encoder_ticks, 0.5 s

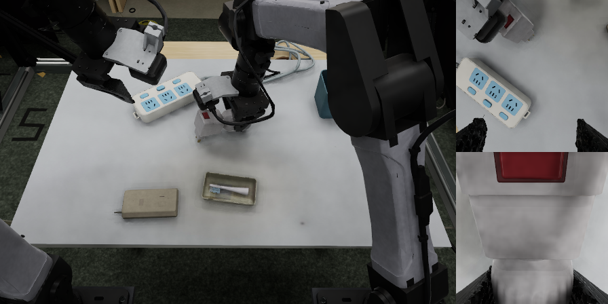R joints 26 129 104 -64 -12 -85, 375 -23 34, -8 18 -98, 93 37 0, 49. L joints -10 95 90 -74 16 102, 324 146 189, 13 -30 -94, -90 37 -24, 66. Camera -70 -5 567, 56 0 -83, 0 -100 1
2347,3514,3226,1325,1915,1077,49,1931,3127,3070,1209,2232,3208,66

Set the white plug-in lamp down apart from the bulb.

2310,3320,2921,1672,1708,1239,5,1931,3127,3070,1209,2232,3208,66
